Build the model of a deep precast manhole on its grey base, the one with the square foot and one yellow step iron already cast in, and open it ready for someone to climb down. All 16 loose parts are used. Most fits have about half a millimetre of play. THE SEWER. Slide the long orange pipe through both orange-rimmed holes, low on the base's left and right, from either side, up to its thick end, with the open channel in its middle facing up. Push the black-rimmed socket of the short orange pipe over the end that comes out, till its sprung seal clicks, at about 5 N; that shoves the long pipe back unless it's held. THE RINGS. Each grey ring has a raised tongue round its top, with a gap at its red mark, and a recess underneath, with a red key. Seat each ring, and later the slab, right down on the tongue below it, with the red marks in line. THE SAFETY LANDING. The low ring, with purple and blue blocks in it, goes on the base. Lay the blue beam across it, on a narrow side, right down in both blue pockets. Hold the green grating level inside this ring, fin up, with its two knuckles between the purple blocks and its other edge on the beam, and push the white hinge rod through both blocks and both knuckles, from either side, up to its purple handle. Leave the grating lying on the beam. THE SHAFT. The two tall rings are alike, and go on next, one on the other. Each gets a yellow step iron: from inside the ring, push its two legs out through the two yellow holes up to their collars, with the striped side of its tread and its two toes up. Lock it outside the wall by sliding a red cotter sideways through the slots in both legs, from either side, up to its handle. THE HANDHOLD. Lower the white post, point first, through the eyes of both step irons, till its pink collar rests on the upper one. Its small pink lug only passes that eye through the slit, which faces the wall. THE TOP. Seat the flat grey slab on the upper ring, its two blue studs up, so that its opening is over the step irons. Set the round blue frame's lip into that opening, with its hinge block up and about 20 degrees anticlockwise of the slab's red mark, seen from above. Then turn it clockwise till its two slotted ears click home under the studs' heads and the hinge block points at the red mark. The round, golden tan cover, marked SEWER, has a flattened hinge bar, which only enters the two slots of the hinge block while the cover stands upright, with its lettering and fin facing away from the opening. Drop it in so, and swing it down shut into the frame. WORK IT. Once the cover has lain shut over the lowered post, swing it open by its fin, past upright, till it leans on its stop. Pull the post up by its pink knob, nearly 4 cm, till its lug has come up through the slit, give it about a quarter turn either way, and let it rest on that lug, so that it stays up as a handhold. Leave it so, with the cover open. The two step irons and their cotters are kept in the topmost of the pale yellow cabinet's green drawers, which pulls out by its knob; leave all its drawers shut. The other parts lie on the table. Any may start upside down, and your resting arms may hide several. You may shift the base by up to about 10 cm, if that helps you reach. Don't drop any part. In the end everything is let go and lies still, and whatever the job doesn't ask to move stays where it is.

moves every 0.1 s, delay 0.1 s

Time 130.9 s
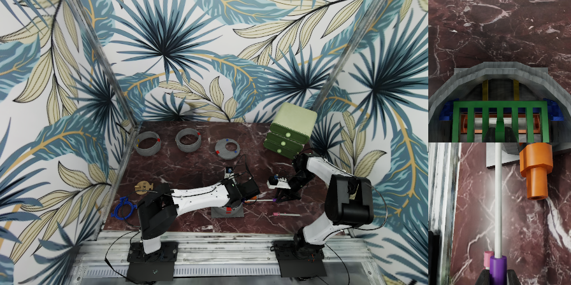C552 R581701325447579468496536593014 L524697333498586550600500504007

R496498502507500502500
R496498502508500503500
R496498502509500503500
R496498502509500503500
R496498502509500504500
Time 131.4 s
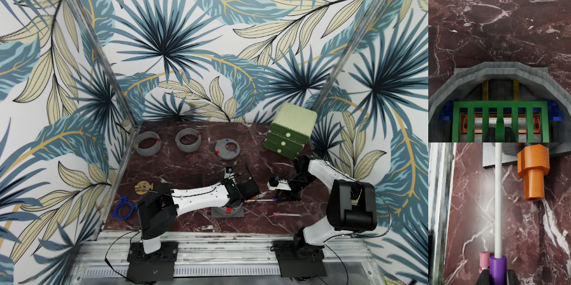C552 R580700325447581474496528596013 L524697333498586550600500504007

R496498502509500504500
R496498502508500504500
R495497502509500504500
R496497503509501505500
R495497502509501505500
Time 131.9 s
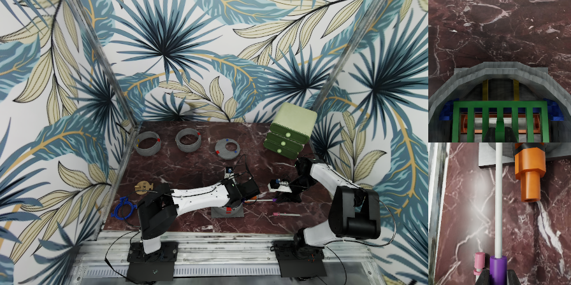C552 R580701325446582481495520598013 L524697333498586550600500504007

R495497503509500505500
R494497503509500505500
R495496503509500505500
R495496503509500505500
R495496503507500505500
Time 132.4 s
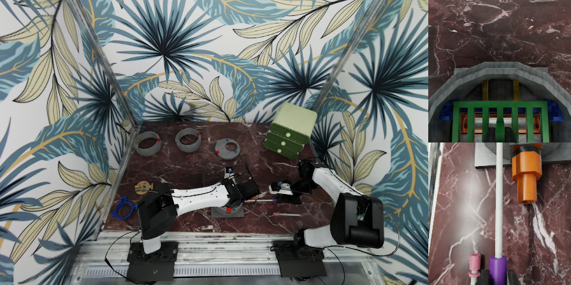C552 R580701325444582488495511599013 L524697333498586550600500504007

R495497503505500504500
R495497503504500504500
R495497503503500504500
R495497502503501503500
R496497502502501503500
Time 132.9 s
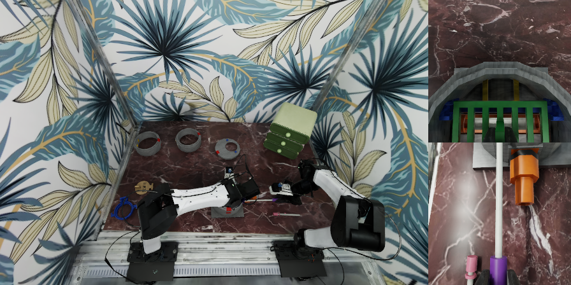C552 R580701325443582491495507600013 L524697333498586550600500504007

R497497501
R498498501
hold
hold
hold
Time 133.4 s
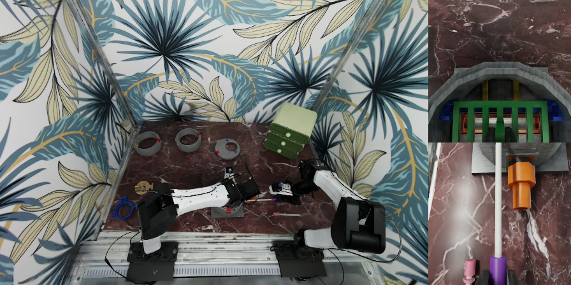C552 R579700325441580493495505600013 L524697333498586550600500504007

R499500500
R497500500500500501500
R496500499500501502500
R495500499
R494500499499501502500
R494500500
R492500500499500502500
R490500500
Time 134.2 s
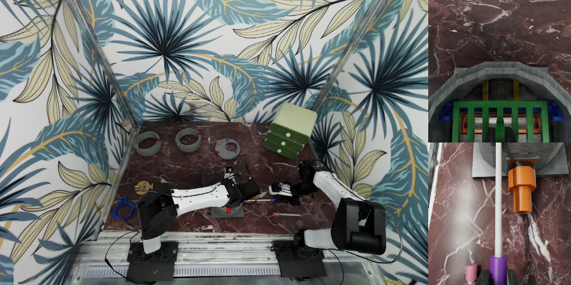C552 R578700325439579493496506600014 L524697333498586550600500504007

R489500500
R489500500500500501500
R492500500
R493501500
R492501500
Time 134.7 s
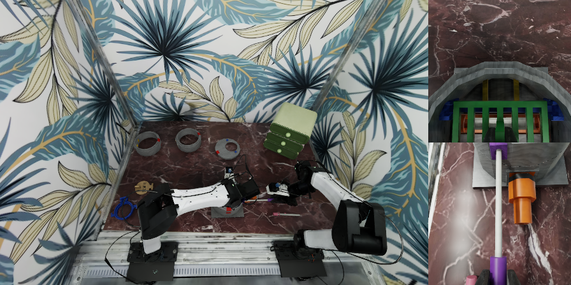C552 R574699325437577493496506600014 L524697333498586550600500504007

R494501500
R493501500500500500500
R492502500
R490501500500499501500
R490501501
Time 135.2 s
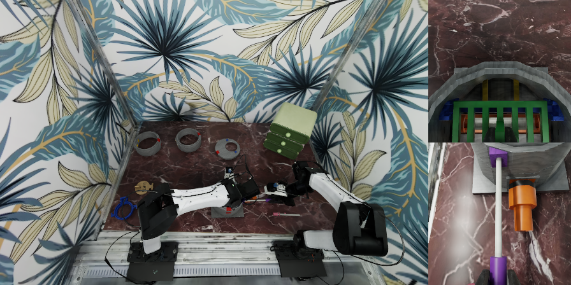C552 R571700325436577493496506600013 L524697333498586550600500504007

R491501501
R490501500500500501500
R489501500
R490500500
R490500500500500501500
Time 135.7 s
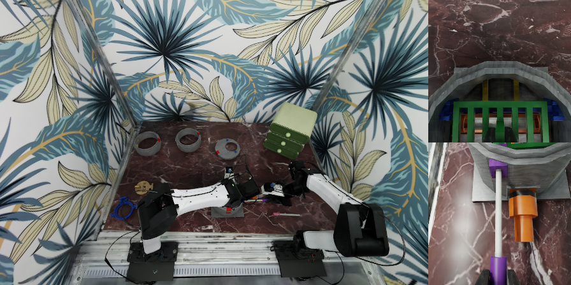C552 R568700324435576493496506600013 L524697333498586550600500504007

R490500500
R489501500
R489500500501500501500
R489500500501500502500
R489500500
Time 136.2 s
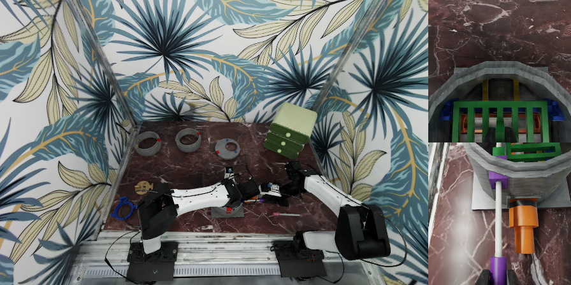C552 R565700324435575493496506600013 L524697333498586550600500504007

R488500501
R488500501
R489500501500500502500
R490500500
R490500500
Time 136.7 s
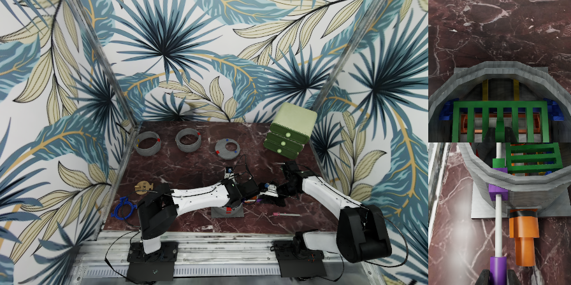C552 R561700324433574493496506600013 L524697333498586550600500504007

R489500501
R491500501
R494500501
R497500501
R497500501
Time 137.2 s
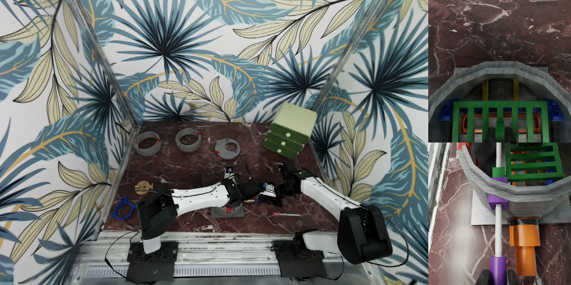C552 R559700324433574493497507600013 L524697333498586550600500504007

R497500501
R498500501
hold
hold
hold
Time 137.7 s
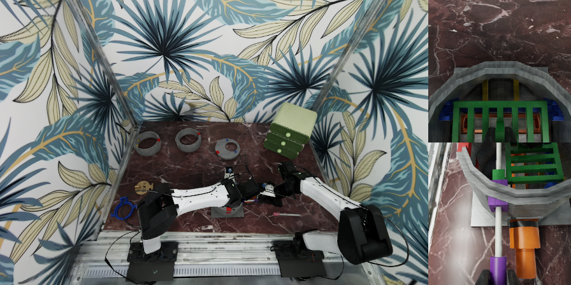C552 R558700324433573493496506600013 L524697333498586550600500504007

L500500500500500501529
L500500500500500501529
L500500501500500501521
hold
hold
hold
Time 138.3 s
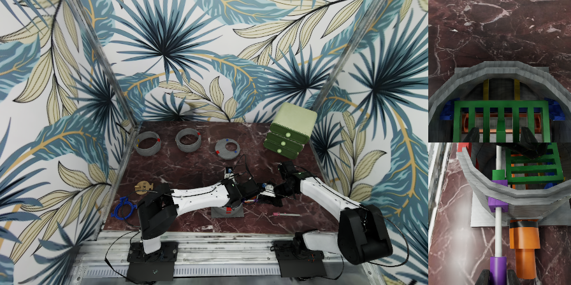C552 R558700324433573493496506600013 L524697333497586550600501504034

L502499501
L502499501
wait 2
L500502500
L500502500
L500502500
L500502500
L500502500
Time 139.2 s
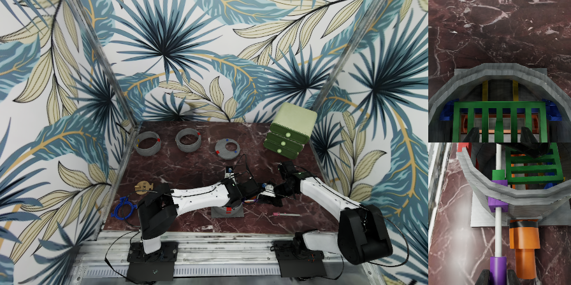C552 R558700324433573493496506600013 L525697334497586550600501504034

hold
hold
hold
L500497498500500499513
L500494496500500499513
L500488494500500499507
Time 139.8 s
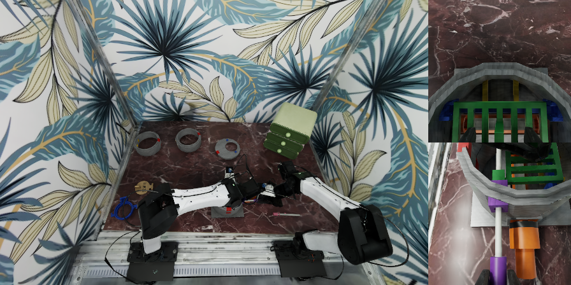C552 R558700324433573493496506600013 L524697334497586550600501504044

L501482491
L502477496499501499500
L501474503498502499500
L498479523495503499500
L496486539493506500500
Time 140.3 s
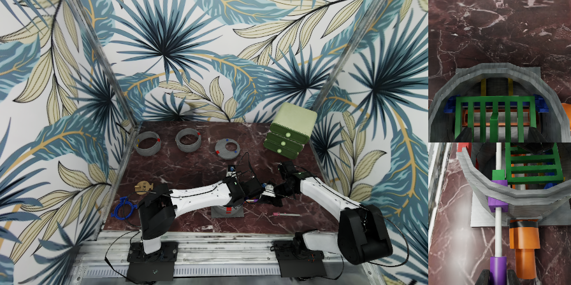C552 R558700324433573493496506600013 L526691334498586550600501503047

L489494561491509501500
L487502572489514501500
L483507575490518500500
L481507575492521498500
L479508570496522497500
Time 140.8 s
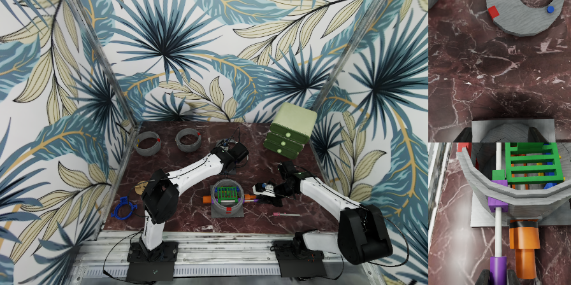C552 R558700324433573493496506600013 L517689362498590543600502500047

L479508567498522495500
L474510566501522495500
L469510568504522494500
L464509565506521494500
L464508562508521495500
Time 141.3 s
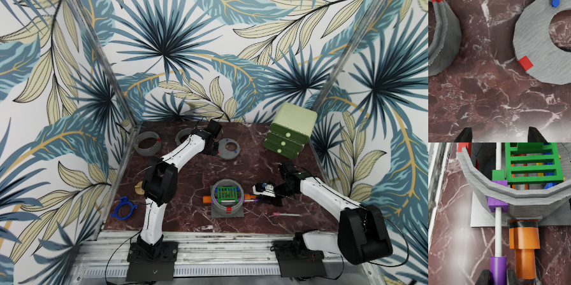C552 R558700324433573493496506600013 L499694390505592539599501484047

L470508556509519495500
L477509551510518495500
L489509538509515495500
L498507528508512495500
L507501518506510495500
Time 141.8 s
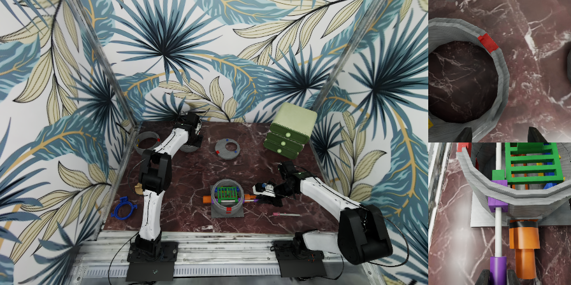C552 R558700324433573493496506600013 L481701409511590543596502472047

L511496514506508495500
L512494511505506495500
L511494509504505495500
L511495508504504495500
L511496507503504495500
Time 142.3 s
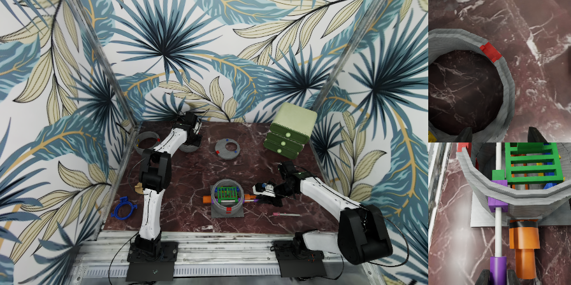C552 R558700324433573493496506600014 L481702411513589544594502467047

L510496506503503496500
L508497505502503496500
L505497504502502497500
L503498502
L502499501
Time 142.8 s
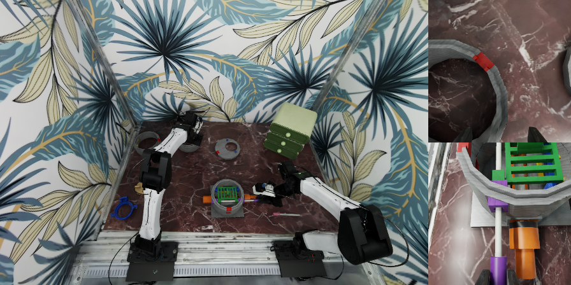C552 R558700324433573493496506600014 L484701412518587546594500465047

hold
hold
L499501498
hold
L499501499
L499501499
L499501499
hold
L499501499
L499501499
L499501499
hold
L499501499
L499501499
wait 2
R498500500500500501500
R497499500
R495499500501499502500
R494499500
R492499500500499503500
R490499499500500503500
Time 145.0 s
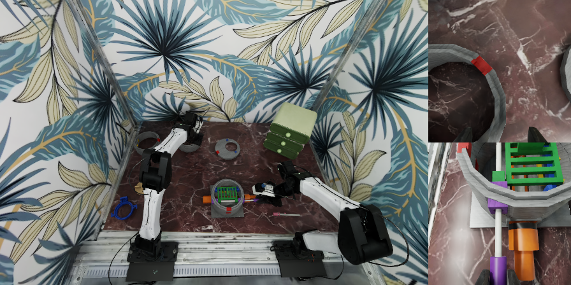C552 R558700324432573493495505600014 L484701413519587546593499464047

R489499499499500503500
R488499499499500504500
R488499498499501504500
R487499498499501504500
R488498499499501504500
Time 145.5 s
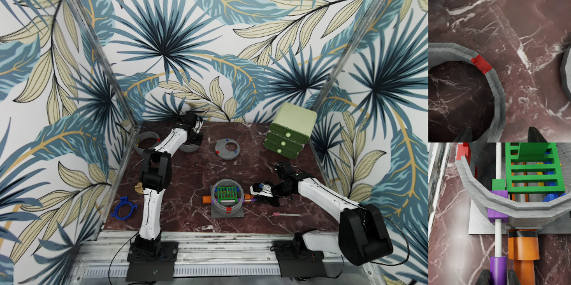C552 R555700324432573493495504600014 L484701413519587546593499464047

R488498499499500504500
R488498499499500504500
R488498498499500504500
R487498498499500504500
R487498498499500504500
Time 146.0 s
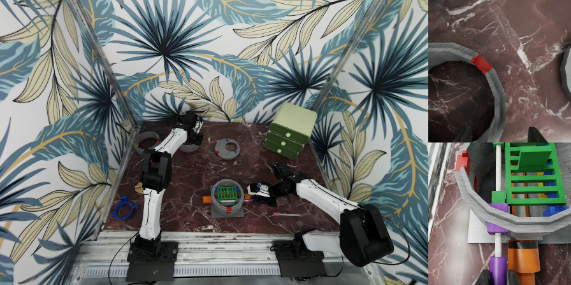C552 R552700324431572494495504600014 L484701413519587546593499464047

R488499498499500504500
R489498499499500504500
R490499499499500504500
R489499498499500504500
R489499498499500504500
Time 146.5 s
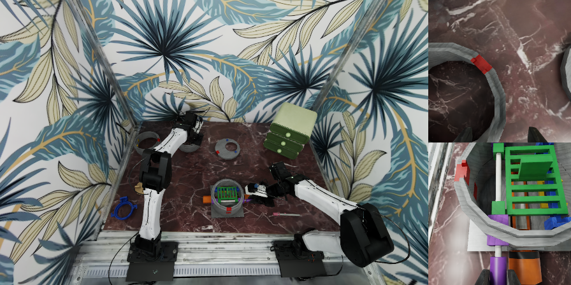C552 R549700324430571494496505600014 L484701413519587546593499464047

R491499498498500503500
R493499498498500503500
R495499498499500503500
R495499498499500503500
R496499498499500503500
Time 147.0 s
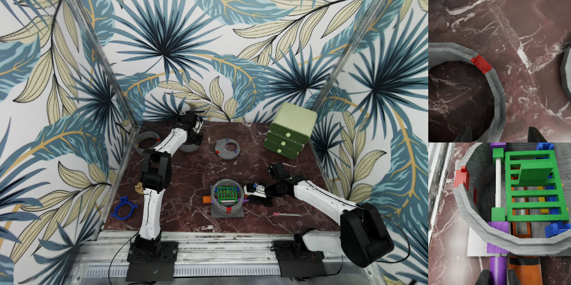C552 R548700324429571494496505600014 L484701413519587546593499464047

R496499498499500503500
R496499498
R497499498
R497499498
R498499498
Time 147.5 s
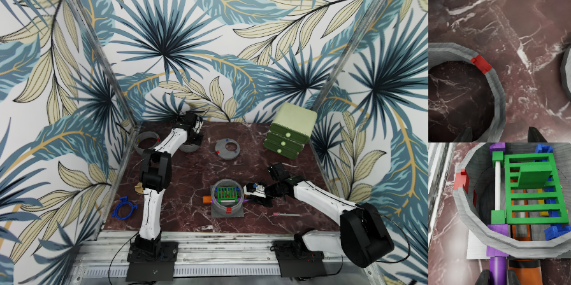C552 R547700324428569494496505600013 L484701413519587546593499464047

R499499499
R500500500500500500500
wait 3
R500500500500500500528
R500500500500500500528
R501501501500500499516
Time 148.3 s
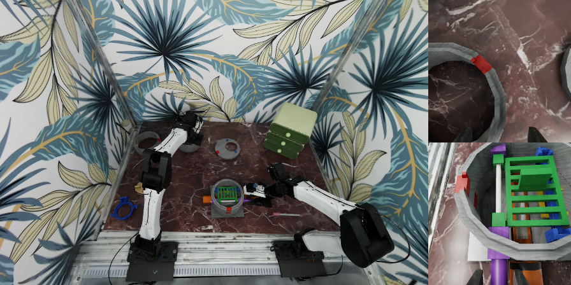C552 R546699324427568494496505600033 L484701413519587546593499464047

R503502502
R503502502
R503502501
R503502502
R503502502
R502502502
R502501502
R502501502
R501501502
hold
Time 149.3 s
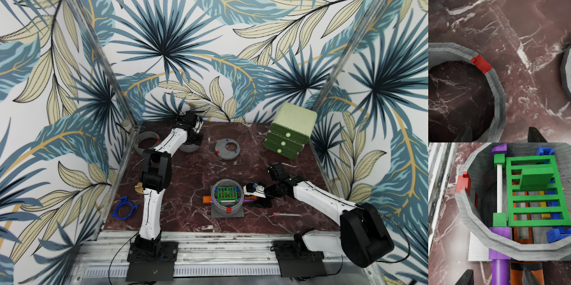C552 R546700323428569493496505600041 L484701413519587546593499464047

hold
R500498501
R499498501
R499498501
R499498501
R500498502
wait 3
